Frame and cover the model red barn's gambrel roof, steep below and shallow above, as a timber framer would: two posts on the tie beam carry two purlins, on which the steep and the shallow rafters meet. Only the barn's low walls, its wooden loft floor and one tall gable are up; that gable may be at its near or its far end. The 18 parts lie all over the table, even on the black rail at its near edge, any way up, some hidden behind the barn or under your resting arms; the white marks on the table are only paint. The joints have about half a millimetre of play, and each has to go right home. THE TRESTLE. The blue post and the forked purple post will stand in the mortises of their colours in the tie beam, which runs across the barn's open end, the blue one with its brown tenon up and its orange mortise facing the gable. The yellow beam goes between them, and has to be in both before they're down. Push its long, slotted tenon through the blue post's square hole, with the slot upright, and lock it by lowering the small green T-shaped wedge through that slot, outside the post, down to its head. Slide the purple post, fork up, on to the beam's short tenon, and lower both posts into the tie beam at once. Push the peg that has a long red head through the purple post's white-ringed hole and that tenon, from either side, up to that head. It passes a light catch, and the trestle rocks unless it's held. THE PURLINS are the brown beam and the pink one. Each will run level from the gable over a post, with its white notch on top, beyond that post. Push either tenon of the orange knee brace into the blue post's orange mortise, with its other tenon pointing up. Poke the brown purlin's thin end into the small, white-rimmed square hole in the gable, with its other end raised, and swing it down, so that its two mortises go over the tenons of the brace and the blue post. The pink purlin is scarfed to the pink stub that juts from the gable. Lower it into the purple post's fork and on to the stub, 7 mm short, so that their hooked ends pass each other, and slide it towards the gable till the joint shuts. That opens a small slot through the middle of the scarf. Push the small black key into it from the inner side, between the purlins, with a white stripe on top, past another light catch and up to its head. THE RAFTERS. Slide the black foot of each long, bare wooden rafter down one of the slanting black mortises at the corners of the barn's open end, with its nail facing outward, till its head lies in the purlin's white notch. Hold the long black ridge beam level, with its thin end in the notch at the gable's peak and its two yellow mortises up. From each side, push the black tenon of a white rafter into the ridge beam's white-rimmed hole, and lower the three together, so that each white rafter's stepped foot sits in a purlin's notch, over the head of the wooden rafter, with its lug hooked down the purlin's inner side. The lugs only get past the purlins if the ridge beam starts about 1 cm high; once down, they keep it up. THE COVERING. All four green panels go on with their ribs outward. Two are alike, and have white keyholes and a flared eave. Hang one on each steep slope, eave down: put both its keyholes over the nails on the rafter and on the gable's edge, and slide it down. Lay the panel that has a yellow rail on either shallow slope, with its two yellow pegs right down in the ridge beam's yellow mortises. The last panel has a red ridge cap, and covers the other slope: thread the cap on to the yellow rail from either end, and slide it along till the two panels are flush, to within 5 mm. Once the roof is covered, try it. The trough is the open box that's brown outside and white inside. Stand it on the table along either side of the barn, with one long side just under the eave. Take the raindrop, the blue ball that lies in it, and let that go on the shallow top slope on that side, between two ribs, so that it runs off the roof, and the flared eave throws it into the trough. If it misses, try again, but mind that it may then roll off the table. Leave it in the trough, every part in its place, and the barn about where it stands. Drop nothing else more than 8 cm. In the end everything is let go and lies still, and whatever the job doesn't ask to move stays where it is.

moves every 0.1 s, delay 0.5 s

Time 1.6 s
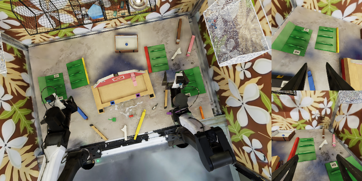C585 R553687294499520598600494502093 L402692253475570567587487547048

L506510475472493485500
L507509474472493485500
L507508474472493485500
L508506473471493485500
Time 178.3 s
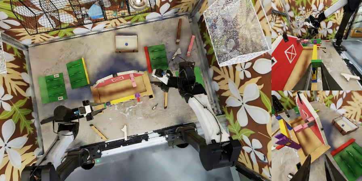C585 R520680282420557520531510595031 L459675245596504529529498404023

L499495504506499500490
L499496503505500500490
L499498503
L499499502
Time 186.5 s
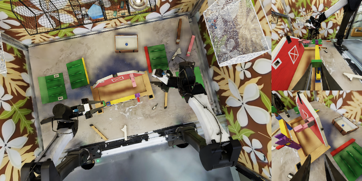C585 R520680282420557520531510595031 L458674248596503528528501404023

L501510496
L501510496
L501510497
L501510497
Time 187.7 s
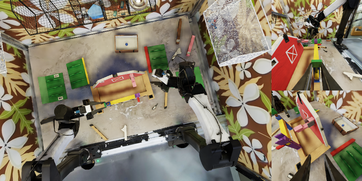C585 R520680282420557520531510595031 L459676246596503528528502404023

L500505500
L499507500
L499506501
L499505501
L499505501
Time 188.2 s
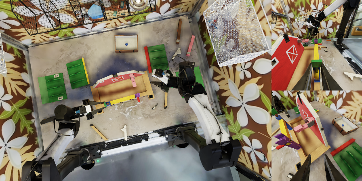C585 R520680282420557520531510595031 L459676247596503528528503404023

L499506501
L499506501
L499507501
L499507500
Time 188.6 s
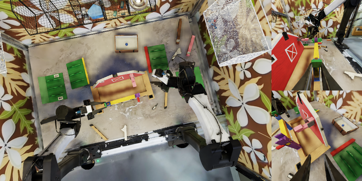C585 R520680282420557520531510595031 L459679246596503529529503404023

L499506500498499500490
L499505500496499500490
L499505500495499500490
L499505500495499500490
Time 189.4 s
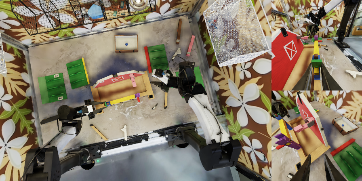C585 R520680282420557520531510595031 L459682247596503529529503404023

L499505500495499499490
L499505500496500500490
L500505499496500500490
L500502499498500500490
L500498500501500500490
L500498500501500500514
L500498500501500500512
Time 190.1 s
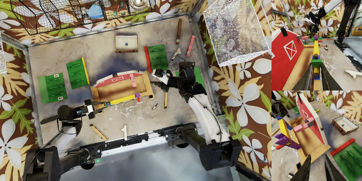C585 R520680282420557520531510595031 L459682247596503529529503404023

L500499500500500500511
L500495500
L500494501504501500500
L500493501505501500500
L500492501505501500500
L500492501505501500500
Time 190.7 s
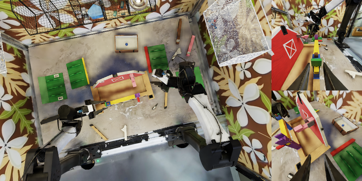C585 R520680282420557520531510595031 L459683246595504530530500405034

L500493501505501500500
L501494500504501500500
L501495500503501500500
L500496500
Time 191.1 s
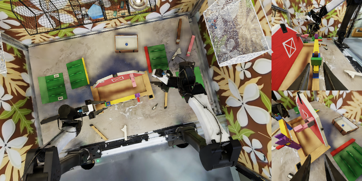C585 R520680282420557520531510595031 L459684246595504530530498405034

L500497500
L500497500
L500498500
L500498501
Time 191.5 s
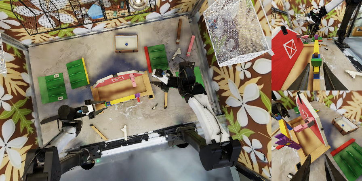C585 R520680282420557520531510595031 L459683247595504530530501405034

hold
hold
hold
hold
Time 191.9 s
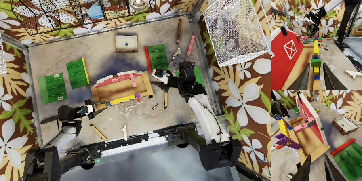C585 R520680282420557520531510595031 L459682246596503529529502404034

R504496487499501499500 L493501498
R509492474498502498500 L485502496
R516490462496504496500 L483502495
R522490457494505494500 L484503495
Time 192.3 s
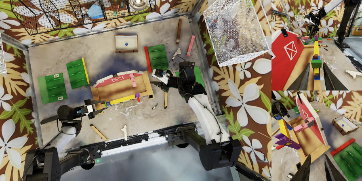C585 R520680282420557520531510595031 L459682247596503529529503404034

R522496461493505493500 L490503494
R524504460490506491500 L492503495
R527508458487507490500 L492502495
R527508460487507490500 L492502496
R529508460487508489500 L491501498499499500500
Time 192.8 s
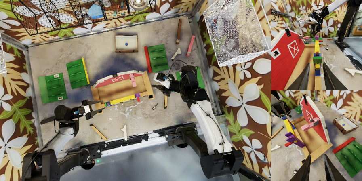C585 R523676276421557522533510594031 L455681246595503530530503405034

R530508458486508489500 L490501499499498500500
R534509457485508488500 L485496507497492500500
R535508456485508487500 L482492514496486501500
R528507463487506489500 L483491516495486501500
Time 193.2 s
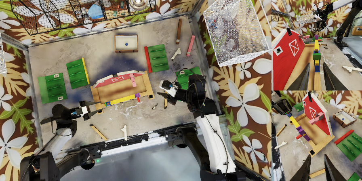C585 R530673266426563524540512591031 L453681245595503530530503404034

R528504464487506488500 L482491519495484501500
R531503465487507488500 L480492522493482501500
R531503467488507488500 L480493522493482500500
R533505465487507487500 L479490524493480501500
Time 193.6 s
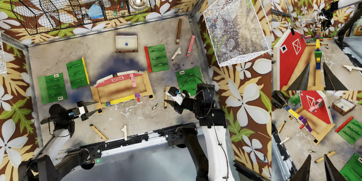C585 R540674257435572524550517585031 L449680245594504533533503406034

R534506464485506487500 L477490526492478501500
R530505468487505488500 L478492523493480500500
R531506469486505488509 L476492525492479500500
R533508469485505487509 L474494526491477500500
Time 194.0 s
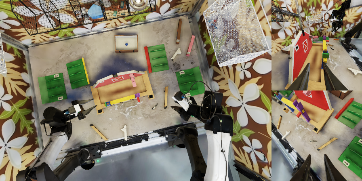C585 R549675249445581522561520577031 L445676250589506546546502411034

R528506474486504489505 L477495523492481500500
R530507476486505488500 L475492524493479500500
R534509477484506487500 L474493525492478500500
R528508480487506489500 L478495521492481500500
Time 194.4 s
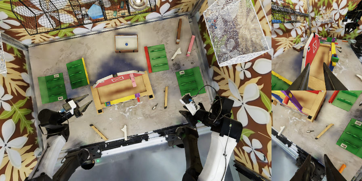C585 R560677243458588519571520567033 L440671255579509560560501420034

R531510483485506488500 L484498514495487500500
R534512485485508487500 L490503508496492499500
R528509488487507489500 L494506505496495499500
R532512491487509488500 L496504504497496499500
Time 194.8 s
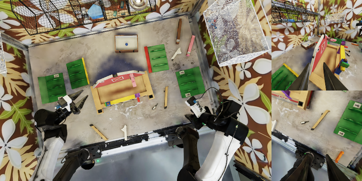C585 R570680238470594513579517558039 L434668261568513572573498432034

R535516493485510487500 L496504503497497499500
R529513494488509489500 L496503503498497499500
R531516498487510487500 L497502502
R533519501486511486500 L499501502
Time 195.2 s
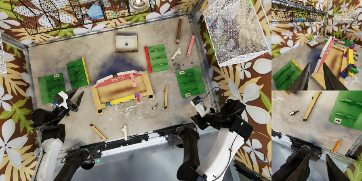C585 R580683235481598503586515549039 L430666265559515579580496441034

R528518500487510488500
R525519507488509489500
R520517511490507490500
R518517513490506491500
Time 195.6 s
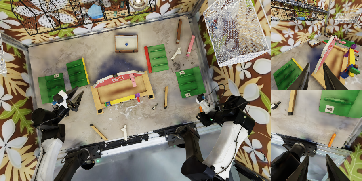C585 R589687236491599494591511540039 L429667265557517580582494443034

R517514513492506491500
R514506509495505492500
R511505507497504493500
R507505504498502495500
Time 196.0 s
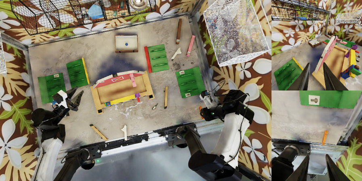C585 R597693239500599484595505531040 L429667265556517581582494444034

R505507502497501497500
R503508501496501498500
R502508499496501498500
R501508498496500498500
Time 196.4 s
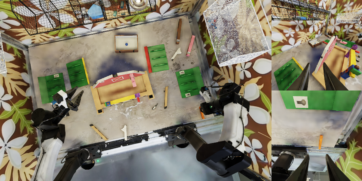C585 R600699243504598478597502525039 L429667265556517581582494444034

R501508497496500498500
R500508495495500499500
R499507493494500499500
R498505491494499499500
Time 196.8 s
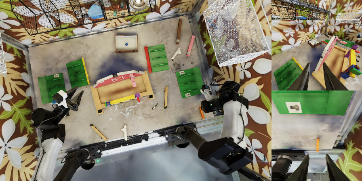C585 R602701246505598479597500523039 L429667265556517581582493444034

R497503491494499500500
R497503490494499500500
R497502490495500500500
R497502490495500500500
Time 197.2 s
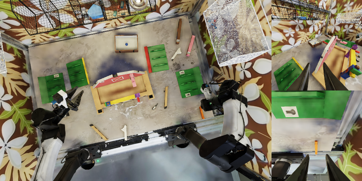C585 R603703248507598480597498523040 L429667265556517581582493444034

R497502491495500500500
R497501493496499500500
R498500495497500501500
R498500496
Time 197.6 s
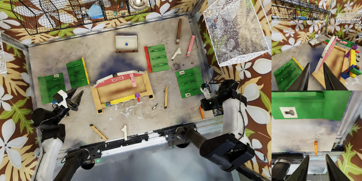C585 R603704248507598479597498523039 L429667265556517581582493444034

R499499497
hold
hold
hold
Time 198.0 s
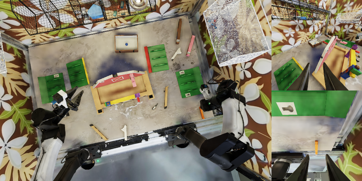C585 R603704246508597476597498523040 L429667265556517581582494444034

hold
R502508499
R503517497
R504523496
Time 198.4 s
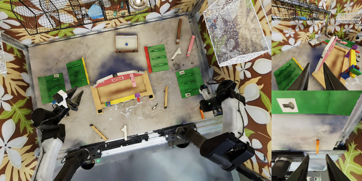C585 R602704245507596475597499523040 L429667266556517581582494444034

R505523498
R507519502
R507512505503499498500
R507511504503499498500
R506510503
R504512501
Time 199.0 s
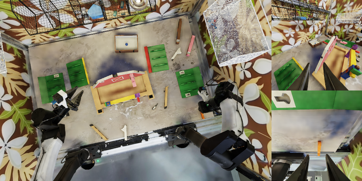C585 R601709243505596472598501522040 L429667266556517581582494444034

R504512501
R504511501
R505510501
R505507502
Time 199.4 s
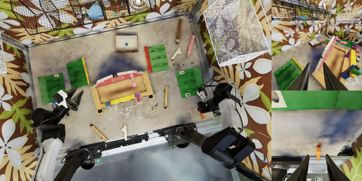C585 R602712243506596474598500522040 L429667266556517581582494444034

R505505502
R504503503
R503503502
R503503501
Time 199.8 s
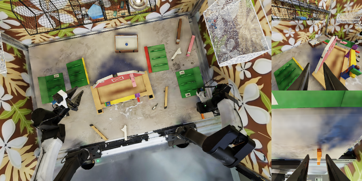C585 R602715242506596474598500522040 L429667265556517581582494444034

R502503501
R502502501
hold
hold
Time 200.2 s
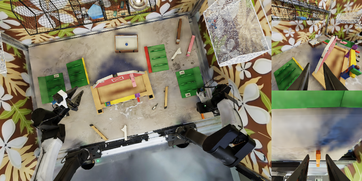C585 R603716242507596474598499522040 L429667265557517581582494444034

hold
hold
hold
R500500500499500500461
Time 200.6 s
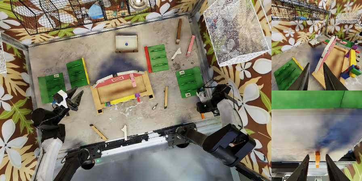C585 R603717242507597475597499523040 L429667265557517581582494444034

R500500500499500500461
R500500500500500500484
R500499500500501500492
R500499500500501500492
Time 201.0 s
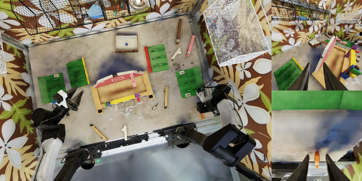C585 R603717242507597475597499523040 L429667265557517581582494444034

R500499500500501500492
hold
hold
hold
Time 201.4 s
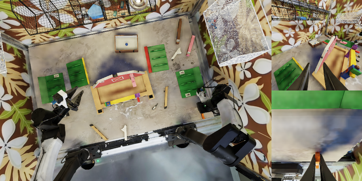C585 R603717242507596475597499523009 L429667265557517581582494444034

hold
R500492500
R500485501
R498474503
R496465506503499499492
R485457511506499500492
R474453513507499502492
R459452516511499504492
R448452517514499506492
R443456516516500507492
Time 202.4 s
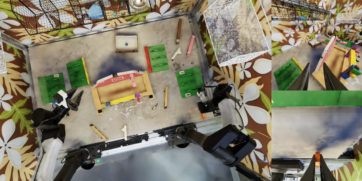C585 R603714242506596473598500522009 L429667265557517581582494444034

R444460515516501508492
R449467514515503508492
R452470514515503508492
R454472514516503508492
